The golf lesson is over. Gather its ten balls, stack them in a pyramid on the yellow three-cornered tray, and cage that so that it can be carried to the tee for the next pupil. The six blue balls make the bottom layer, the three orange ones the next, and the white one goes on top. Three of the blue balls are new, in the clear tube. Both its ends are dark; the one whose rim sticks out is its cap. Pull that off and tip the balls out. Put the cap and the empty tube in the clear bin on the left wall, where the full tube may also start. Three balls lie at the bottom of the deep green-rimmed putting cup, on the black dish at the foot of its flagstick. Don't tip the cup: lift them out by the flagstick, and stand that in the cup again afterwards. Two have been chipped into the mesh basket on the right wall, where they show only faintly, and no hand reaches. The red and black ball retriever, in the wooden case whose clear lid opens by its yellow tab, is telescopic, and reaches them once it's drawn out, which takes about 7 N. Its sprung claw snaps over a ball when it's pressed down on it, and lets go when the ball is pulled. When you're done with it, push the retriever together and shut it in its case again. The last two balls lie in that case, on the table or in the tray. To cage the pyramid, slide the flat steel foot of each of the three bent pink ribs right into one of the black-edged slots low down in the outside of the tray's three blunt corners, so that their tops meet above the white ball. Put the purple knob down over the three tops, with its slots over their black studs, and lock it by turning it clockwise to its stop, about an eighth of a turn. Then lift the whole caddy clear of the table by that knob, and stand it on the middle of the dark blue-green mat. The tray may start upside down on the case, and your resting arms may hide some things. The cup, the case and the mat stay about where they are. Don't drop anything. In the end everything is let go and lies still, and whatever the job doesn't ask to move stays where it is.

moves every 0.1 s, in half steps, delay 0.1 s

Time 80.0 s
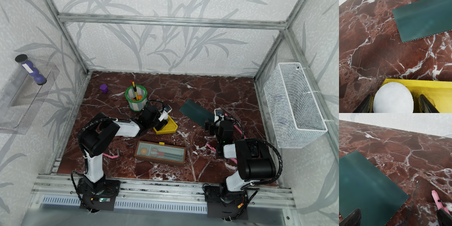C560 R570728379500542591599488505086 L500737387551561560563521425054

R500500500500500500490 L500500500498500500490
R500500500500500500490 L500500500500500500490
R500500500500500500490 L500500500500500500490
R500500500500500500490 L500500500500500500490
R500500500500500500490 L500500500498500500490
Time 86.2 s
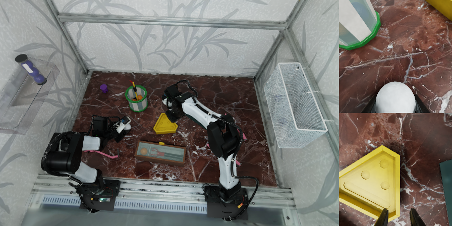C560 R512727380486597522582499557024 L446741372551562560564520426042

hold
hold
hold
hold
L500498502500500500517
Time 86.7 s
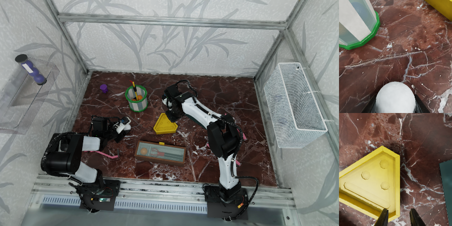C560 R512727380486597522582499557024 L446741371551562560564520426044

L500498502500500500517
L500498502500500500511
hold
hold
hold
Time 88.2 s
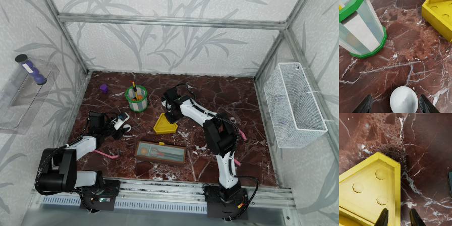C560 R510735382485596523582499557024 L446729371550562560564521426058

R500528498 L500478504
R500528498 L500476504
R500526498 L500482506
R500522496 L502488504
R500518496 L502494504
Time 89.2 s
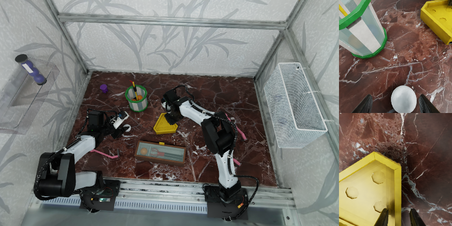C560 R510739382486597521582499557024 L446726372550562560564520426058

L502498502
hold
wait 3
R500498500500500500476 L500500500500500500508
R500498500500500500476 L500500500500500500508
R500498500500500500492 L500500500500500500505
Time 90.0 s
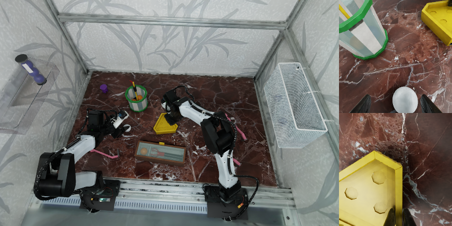C560 R510739382485597521582500557007 L446726372550562560564520426065

R500498502500500500494
R500498502500500500494
R500498502500500500494
R502468500 L478462504506486496500
R502436500 L456422505510470493500
R517430491502510500494 L444400506514462493500
R529428486506522502494 L440404508512458493500
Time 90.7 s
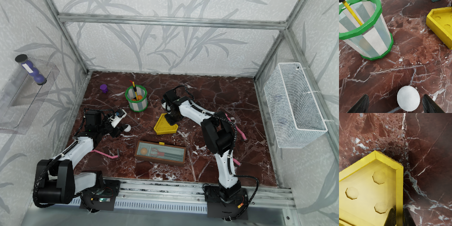C560 R511737380488597519582499557007 L443715373547556569570525433066

R539430483508530503494 L444434502501460492500
R548434476508536505494 L444450498495460492500
R552444476511538507494 L442446496497458492500
R555454478511540507494 L444440498501460492500
R557460484511542507494 L442434498503458492500
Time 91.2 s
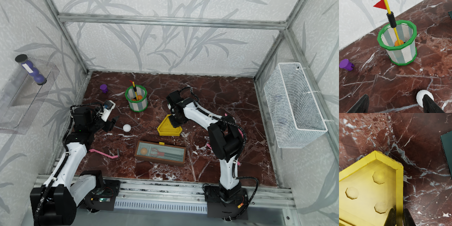C560 R521733371494598519592498539007 L434697373532548582584525452066

R553460490513542507494 L440436500503458492500
R549460490515542507494 L442438500503458492500
R551462486515542507494 L442434500505458492500
R553466484515542507494 L440432498505458492500
R551468486515542507494 L440432498505458492500
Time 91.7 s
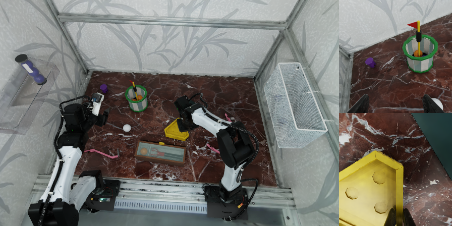C560 R532733364499598520599498516007 L425682374516541590593524472066

R543474491515536507494 L438430498507458491500
R536480497515532507494 L438432498507456491500
R530486502515528507494 L438434498507456491500
R521488509514520505494 L438430498509456491500
R509486517514512505494 L436430499509456491500
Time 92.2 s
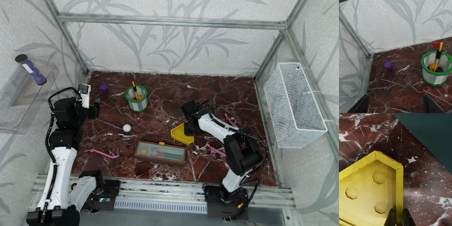C560 R538735359502598519600497501007 L418667374501534594597521492066

R502484522516508505494 L436434501507458491500
R500484524516506505494 L432434501507456491500
R502488522514504505494 L428438503507456489500
R501490520512504503494 L428440501507456489500
R501492520512504503494 L424440501509456491500
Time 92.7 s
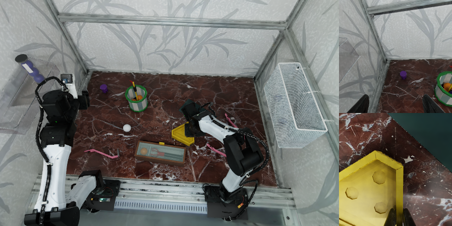C560 R538737360502598522600498499007 L408650375480526594597516516066

R501494518510504503494 L422442502509456491500
R501498518510502503494 L420446502509458491500
R501504516510502503494 L414450498509458491500
R501508516508502501494 L412458496511458491500
R503508518508502501494 L416468498509460489500
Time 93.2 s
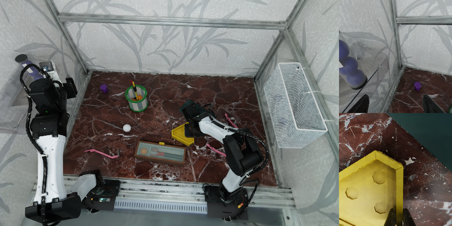C560 R538738360501597523600499499007 L396639376462522590593510536066

R501504518508502501494 L438482498507470491500
R503502514506502502494 L444486496508474493500
R505500510 L447490494508476493500
R505500510 L445488494508476495500
R507500510 L452486497508480495500
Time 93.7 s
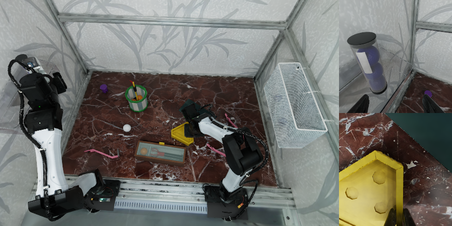C560 R537739361501597525600500499007 L386636376451521585587505549066

R507500510 L458486497508482497500
R505500508 L464486497508484497500
R504498504 L466486496510484499500
L466486498510484499500
L466484498510484499500
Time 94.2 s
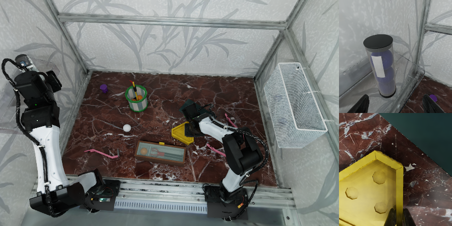C560 R538739362500597525600500498007 L381636376447521582584503554066

L468486498508486499500
L474486498508488499500
L480486497508490499500
L484486497508490499500
L484488497506490502500
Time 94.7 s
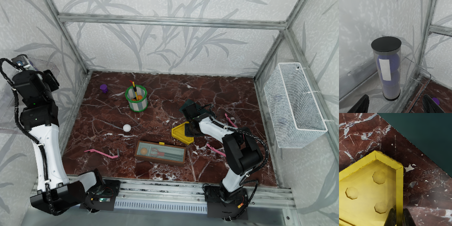C560 R538739362501597526600500498007 L379635376445520581583502556066

L484488499506492502500
L486492499506492502500
L490494499504494500500
L494496498
hold
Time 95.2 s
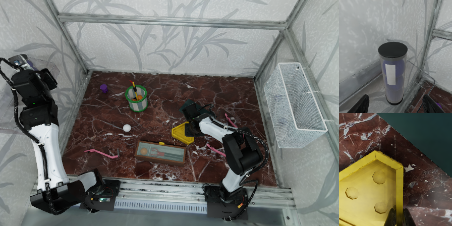C560 R538739362501597526600500498007 L377634376442518579580501559066

hold
hold
hold
R500498500500500500518
R500498500500500500518
R500498500502500500514
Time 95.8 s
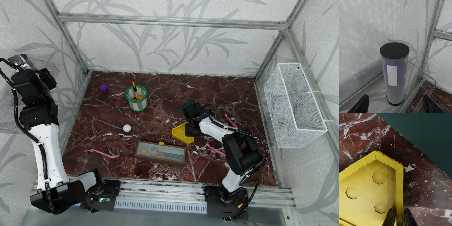C560 R538739362501597526600500497023 L377634376441518579580500560066

hold
hold
hold
R496480494 L485506521
R495464490 L473510536
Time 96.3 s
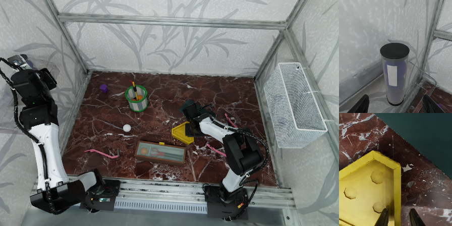C560 R539739362501596526600500497023 L377634376441518579580500560066

R497460490 L471510540
R497456488 L479508538
R495458490 L488496531504506504500
R493458492 L490486527506506504500
R494462494 L490486525504506504500
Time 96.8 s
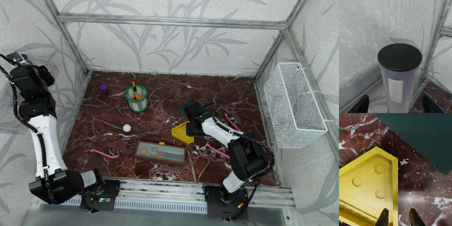C560 R539732360501596527600500498023 L371637382440520577579500561066

R494472494 L495490520504506504500
R494482496 L497494518502504504500
R494486498 L497496516
R492488503 L493500519
R490488505 L491500521
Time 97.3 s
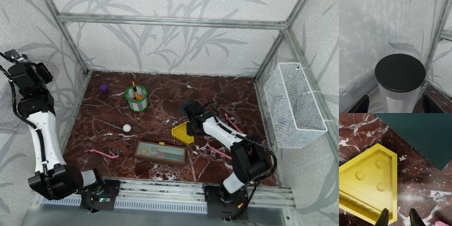C560 R540730359501597526600499498023 L369637385440519578579500561066

R490486507 L493498519
R490486507 L499494514502504504500
R492490507 L503492508502504504500
R496496502 L504490504502504504500
L504492504502504504500
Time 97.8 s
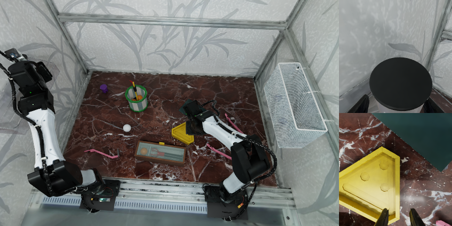C560 R538728360501596527600500497023 L367637387440519578579500561066

L504492504
L502494504
L502496502
hold
hold
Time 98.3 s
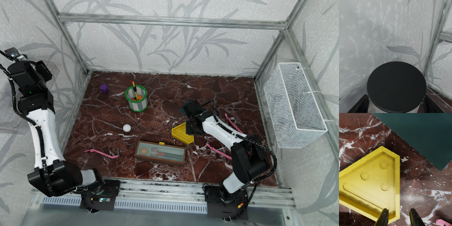C560 R538728360501596527600500497023 L368636388441517579580500560066

hold
hold
R500502500498500500538 L500502500498500500460
R500502500498500500538 L500502500498500500460
R500502500498500500520 L500502500500500500460
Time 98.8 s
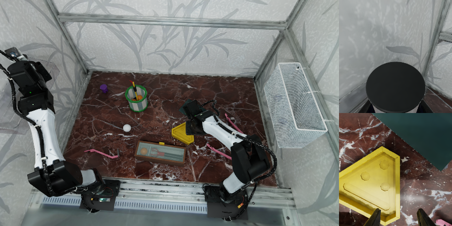C560 R538727360501596527600500497060 L368636388441517579580501560041

R500504498 L500502498500500500460
R502506498 L500502498500500500460
R502506498 L500502498500500500460
R482480505493500515500 L500482498
R465454513486502529500 L500460498
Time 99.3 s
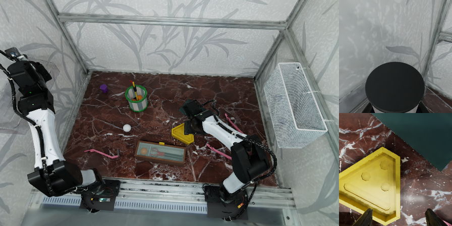C560 R537726360498597525600502497061 L368636388441518579580501559041

R447432520483502541500 L504428494
R443424518479502548500 L509400489
R442432506473500548500 L541398483499508508490
R442438496470498550500 L571412481491514515490
R445448492469498546500 L593458483483520517490
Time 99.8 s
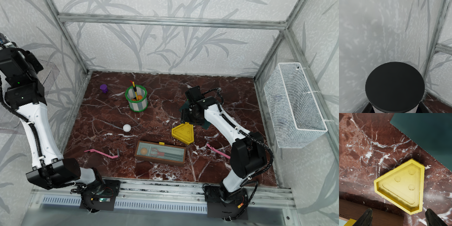C560 R528711367475595520596527495061 L372617386443513581582502557041

R451452489473498542500 L600494491479522520490
R453454489475498540500 L589516488477520520490
R457456491477498538500 L585524480479518522490
R460454495479498538500 L582524474484516523490
R460454499479498538500 L582528472486516523490
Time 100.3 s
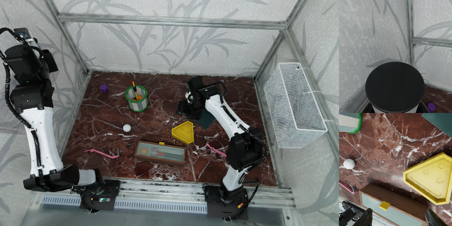C560 R520702369454588509588547492061 L392618385456518588590519540041

R470466496482500529500 L555518478491510517490
R470466496484500529500 L549522482491510517490
R470462496482500531500 L551530484491510517490
R466454502482500535500 L565542483489514519490
R474464502486500529500 L551526484495512516490
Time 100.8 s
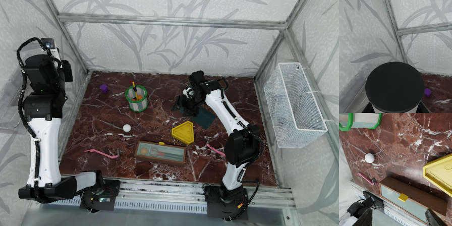C560 R514695370440580502579560487061 L405627383465523591591532526041

R472464500484498529500 L547520485499510516490
R470460498482498531500 L549522484499512518490
R464452505483498537500 L563530485499516518490
R474462500486500531500 L547518489501512514490
R472460498486500531500 L543518491503510514490
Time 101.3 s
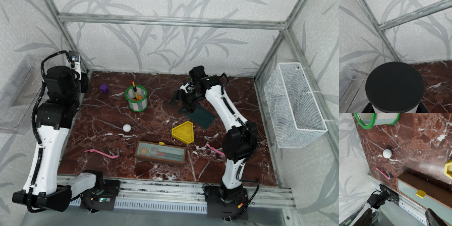C560 R509689372428570497569570482061 L418636380475528593590543511041

R468454500484500533500 L547520491503512516490
R462446505485498537500 L559532490499516518490
R470456504488498531500 L545520491501512514490
R468456500486498531500 L542518493503510514490
R464452501486498535500 L546524493503510514490
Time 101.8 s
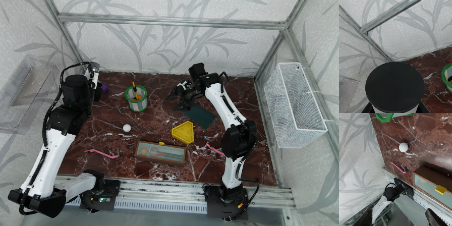C560 R505682372419559492559577475061 L428645379483531594585552499041

R458442505487498539500 L559534490501516516490
R466452504492496533500 L546522493503512512490
R476466504496496524500 L542520493503510514490
R484478501497496518500 L546522493503510514490
R488484501499496514500 L560532492499514516490
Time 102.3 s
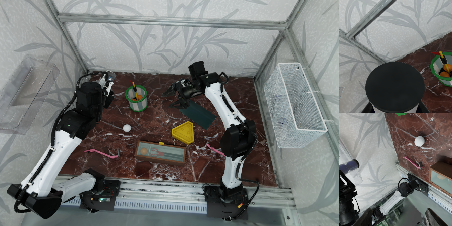C560 R501677373412547491548583470061 L439654378491534594578561486041

R490488499501496510500 L546524493501510512490
R490490499501496510500 L544526497501510512490
R492494499501496508500 L550534498499510514490
R494498498 L564546497495514516490
R498502498 L550536498497510512490
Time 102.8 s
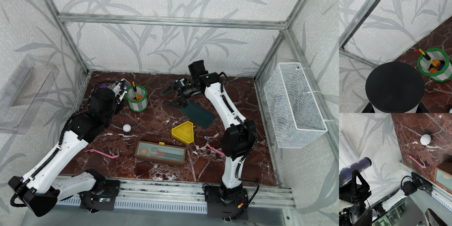C560 R500674373410543490544585471061 L451662376499538592569567473041

R498504498 L548536499499510512490
R500506498 L550534498499512514490
R500506498 L566542497497516516490
R502506500 L550534498499512514490
R502504500 L550536498499510514490
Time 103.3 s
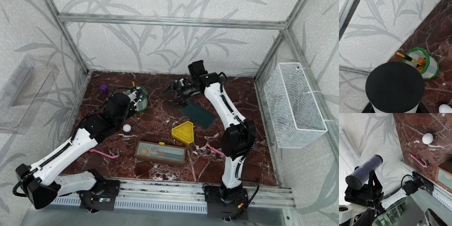C560 R499675373410543489544585471061 L462672375506544590558572461041

L552538498499512514490
L564542497497514514490
L552536498497510512490
L544530497499508512490
L536522497501508510490
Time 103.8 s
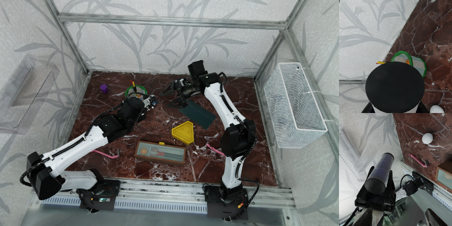C560 R499675373410543489544585471061 L473681374510550586546575452041

L534518498501508508490
L530516500500506506490
L528512498500504506490
L526508498502504504490
L524502498502504502490
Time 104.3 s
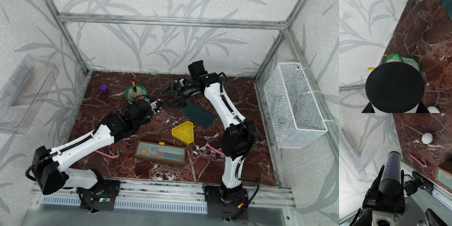C560 R499675373410543489544585471061 L477685373511553584539576447041

L522498500504504502490
L522498500
L526500500504504500490
L520496499
L516492501
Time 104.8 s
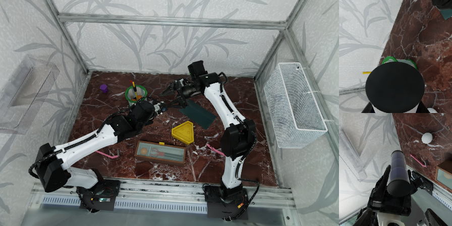C560 R499675372410543489544585471061 L480687373512554584536576446041

L512490499
L510490499
L510490499
L510490499
L508492499
L504492502
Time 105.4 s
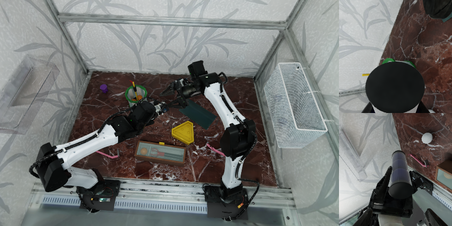C560 R499675372410543489544585471061 L481687373514553584536576446041

L500494504
L498494504
L498494502
L498494502
L500494500
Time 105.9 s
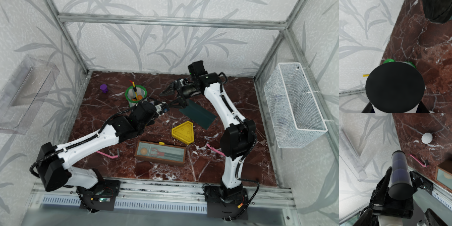C560 R499675373410543489544585471061 L481687373513552584536577447041

L500496500
hold
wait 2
R484506495500498500500
R470512494
R461516493500496500500
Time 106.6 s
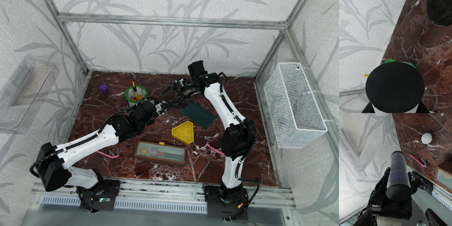C560 R498676372410543489545585471061 L481686373513551585537577448041

R462512495
R474506500500498502500
R480506503
R482506503
R480508501
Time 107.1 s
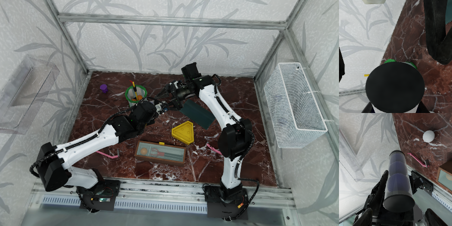C560 R493678371411543486545585472061 L481686373513551585537577448041

R478506500
R478506500
R480504501
R486502503
R492498503
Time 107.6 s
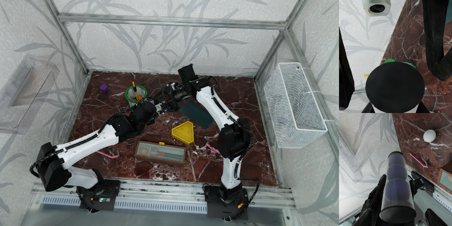C560 R490680370411543486545585472061 L481686373513551585537577448041

R494498504
R496498502
R496498502
R496498500
hold
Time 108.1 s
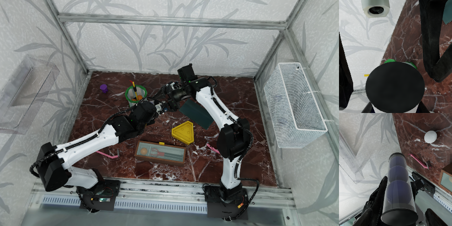C560 R490680371411543487545585472061 L481686373513551585537577448041

hold
hold
hold
R502498500502500500460
R502498500502500500460
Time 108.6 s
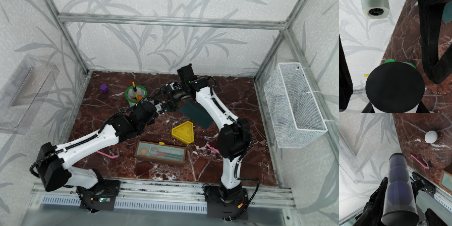C560 R489680371411543487545585471043 L481686373513551585537577448041

R500498500502500500460
R500496500502498500460
R500496500502498500460
R512490499
R524484498
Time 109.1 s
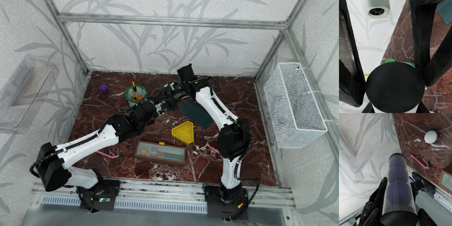C560 R489680371411543486545585472043 L481686373513551585537577448041

R544474497
R562464496
R581476504506500496490 L494500502
R597492511509500491490 L484504505498496506490
R606510519511502487490 L474512504497492510490
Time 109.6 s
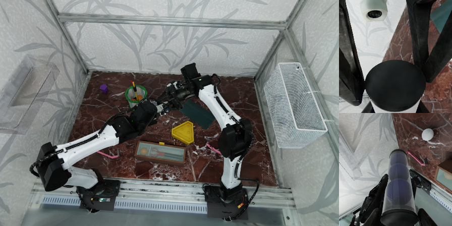C560 R498677371412545486547585475043 L484686373517551584537576447041

R601528515513500483490 L500520500495502510490
R585540506513496481490 L528528494491514511490
R581546504515494481490 L545540491487522511490
R583548506515494479490 L559548488483528513490
R591550510515494479490 L565548485481532511490
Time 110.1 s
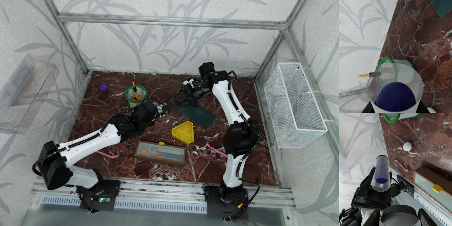C560 R516682375417555494555582484043 L482692373512558581529576442041

R591556508513494479490 L571544481481534509490
R589558506511494479490 L573542479481534509490
R587558506511494479490 L573544479481534509490
R587556506511494479490 L573546477479534512490
R587554506511494479490 L571548477479534512490
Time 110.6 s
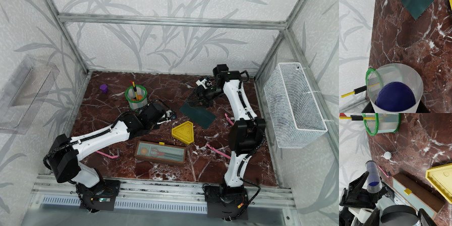C560 R535691379425567502566575495043 L492701371517569571511570429041

R589554506511494479490 L568550475479534512490
R589554506509494479490 L568550475479534512490
R589556506509496479490 L566552473479536512490
R587556506511496479490 L568552473477536510490
R587554508511494479490 L566552471477536512490
